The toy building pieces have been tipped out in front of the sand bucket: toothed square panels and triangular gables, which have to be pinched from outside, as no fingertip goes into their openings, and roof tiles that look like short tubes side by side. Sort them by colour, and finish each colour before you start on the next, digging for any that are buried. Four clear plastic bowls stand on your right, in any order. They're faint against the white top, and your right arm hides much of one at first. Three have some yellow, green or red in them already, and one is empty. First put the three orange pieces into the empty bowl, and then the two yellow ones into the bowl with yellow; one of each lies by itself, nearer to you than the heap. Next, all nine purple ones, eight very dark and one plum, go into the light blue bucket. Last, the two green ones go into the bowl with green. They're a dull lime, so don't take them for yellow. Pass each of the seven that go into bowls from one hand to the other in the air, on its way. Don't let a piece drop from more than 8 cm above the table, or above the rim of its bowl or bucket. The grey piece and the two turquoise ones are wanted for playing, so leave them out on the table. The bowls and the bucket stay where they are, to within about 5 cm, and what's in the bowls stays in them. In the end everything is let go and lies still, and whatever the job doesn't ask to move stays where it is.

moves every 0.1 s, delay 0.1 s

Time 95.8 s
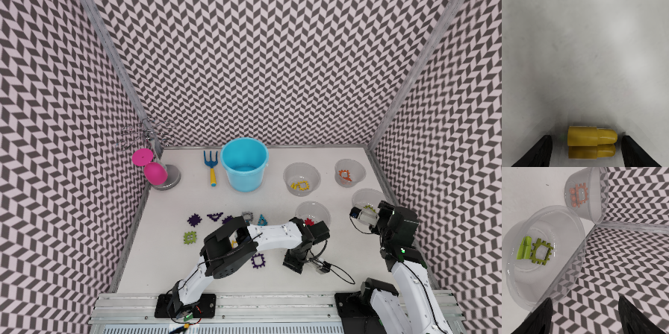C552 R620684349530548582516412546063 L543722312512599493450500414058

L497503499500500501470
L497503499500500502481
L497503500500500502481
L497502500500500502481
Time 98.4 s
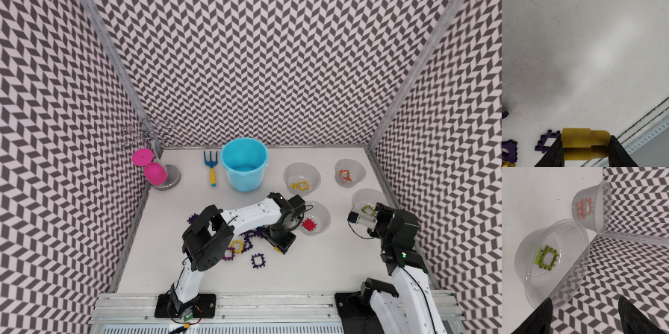C552 R613684346519550585510413549063 L526708320513596476574474438040

R414523452493451503500 L501488525487438512490
R418521453494453502500 L501493524485438514490
R428513465497461501500 L500495524484438514490
R436505474502468500500 L500493524484438514490
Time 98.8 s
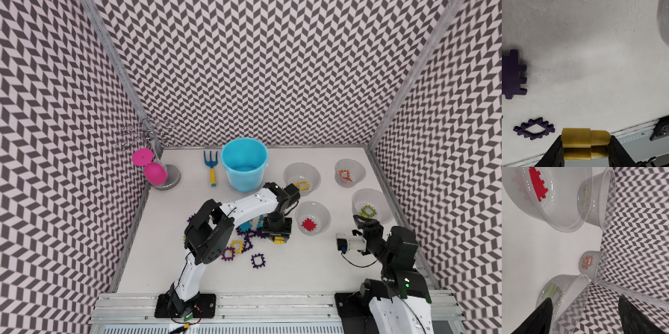C552 R589685334478548585487412546063 L527707327518594472597479492040

R432492494509480506500 L500492525485439513490
R428482511514491512500 L500493526485441513490
R418486520512496515500 L499494523489454510490
R417489527509501516500 L498494521493466508490
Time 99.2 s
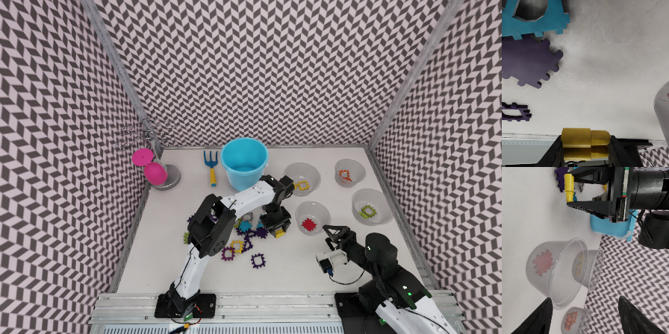C552 R560685327444544571472410533063 L527708335524592469588493548040

R425499529506503511500 L498493513496480505490
R429503527506501510500 L500491510499488503490
R448500526506501509500 L500491506500493502490
R459494527507500510500 L499491506501495502490
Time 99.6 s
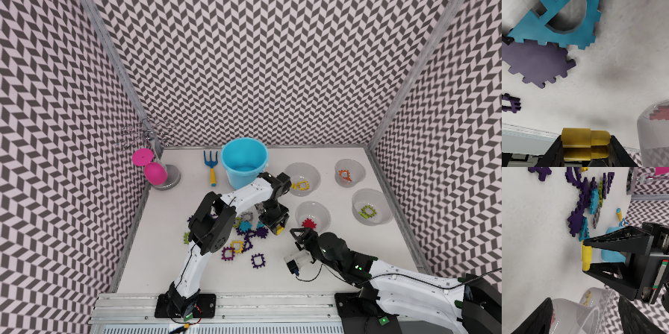C552 R537700330443553563463415537063 L527708338526591469577500564040

R468488528507501511500 L499492506501496502490
R474494526505502508500 L499492506501497502490
R482501521503502504500 L498493505501497502490
R487504518501502502500 L496497502
